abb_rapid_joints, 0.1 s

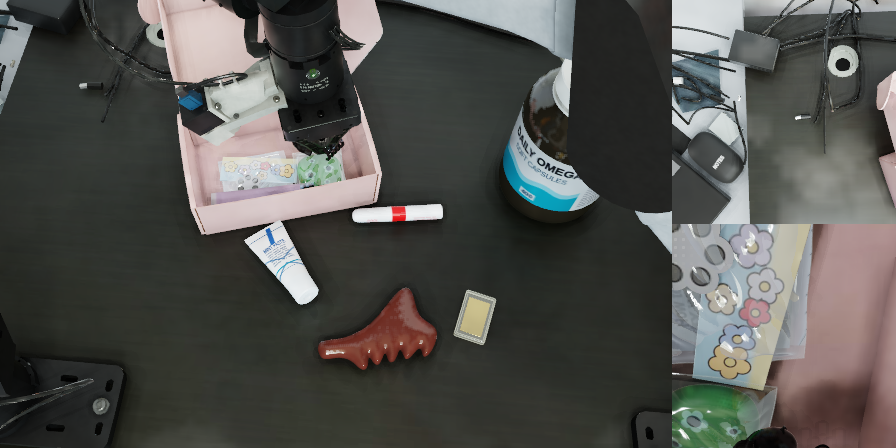R joints 56 139 122 -75 5 -52, 269 69 35, 6 -6 -100, 95 31 4, 28. L joints 12 77 97 -84 6 11, 274 351 297, 46 -1 -89, 0 -100 1, 92. Camera -98 19 556, 46 4 -89, 9 -100 0
T_ROB_R: MoveAbsJ [56.4,138.7,122.3,-74.6,4.7,-51.9], vmax, fine, tool0;
T_ROB_R: g_MoveTo 28.1;
T_ROB_L: MoveAbsJ [12.1,76.7,97.3,-83.7,6.1,10.7], vmax, fine, tool0;
T_ROB_L: g_MoveTo 92.2;

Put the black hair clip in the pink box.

T_ROB_R: MoveAbsJ [56.4,138.3,122.2,-74.5,4.2,-51.2], vmax, fine, tool0;
T_ROB_R: g_MoveTo 0.0;
